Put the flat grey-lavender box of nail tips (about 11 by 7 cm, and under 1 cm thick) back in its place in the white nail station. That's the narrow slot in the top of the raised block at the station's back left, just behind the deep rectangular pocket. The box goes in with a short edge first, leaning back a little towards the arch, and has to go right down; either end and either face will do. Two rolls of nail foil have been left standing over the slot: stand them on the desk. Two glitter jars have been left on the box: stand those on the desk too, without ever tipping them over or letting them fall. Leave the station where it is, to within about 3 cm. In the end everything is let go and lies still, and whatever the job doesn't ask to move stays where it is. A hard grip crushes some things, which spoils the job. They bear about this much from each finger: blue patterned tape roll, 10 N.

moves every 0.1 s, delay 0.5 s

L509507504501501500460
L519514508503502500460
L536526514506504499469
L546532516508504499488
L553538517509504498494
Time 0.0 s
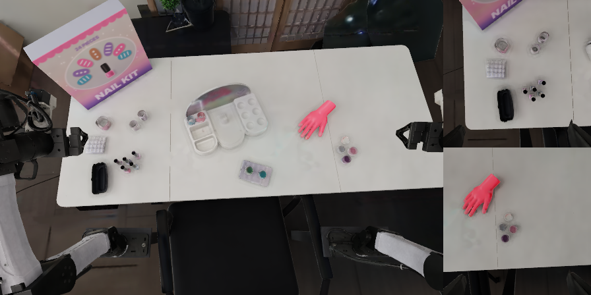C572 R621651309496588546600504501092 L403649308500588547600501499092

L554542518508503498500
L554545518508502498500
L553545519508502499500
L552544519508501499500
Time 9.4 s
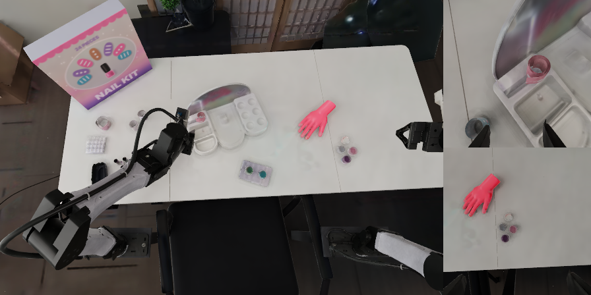C572 R621651309496589546600504501092 L473702333522567571595502469045

L502490510503496498500
L501491510503496498500
L501492509503496498500
L500493507502497499500
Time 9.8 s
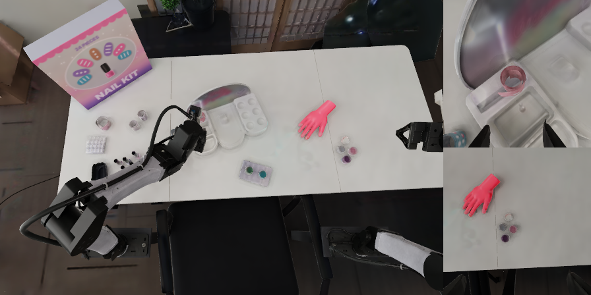C572 R621651309496589546600504501092 L480704335521568570595502469045

L500496504
L499499502
hold
L499502499
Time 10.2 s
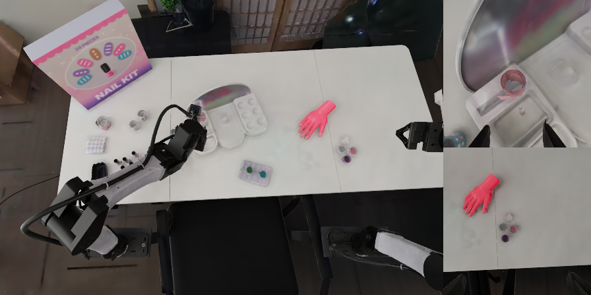C572 R621651309496589546600504501092 L480703337521567571596502471045

hold
hold
L500507506
L500514512499502500500
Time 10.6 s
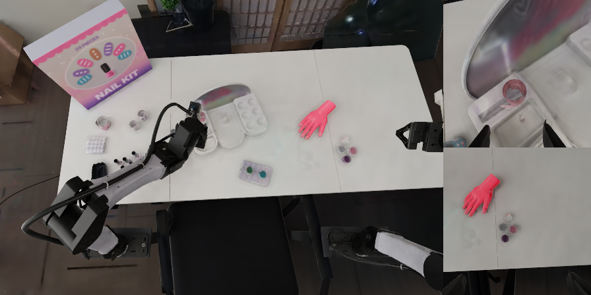C572 R621651309496589546600504501092 L480701338520565573596501473045

L501515519
L503511522500503500500
L508504522501504499500
L510501521501504499500
L507499514501504499500
L505499507501504500500
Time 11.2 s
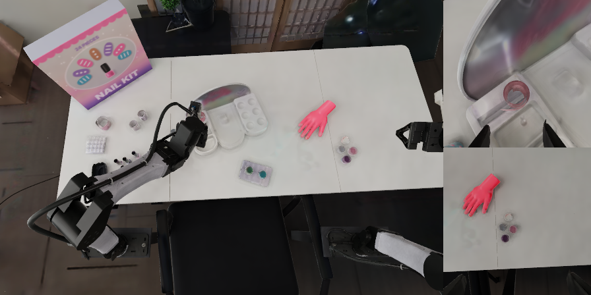C572 R621651309496589546600504501092 L480705340519566573597501474045

L504498502501504500500
L504498502501503500500
L504498502501503499500
L504498502
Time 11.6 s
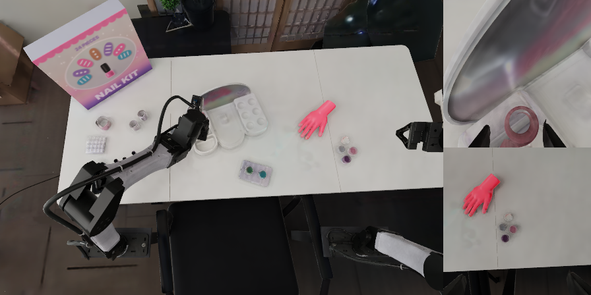C572 R621651309496589546600504501092 L481707347519566572597501474045

L503499501
hold
hold
hold
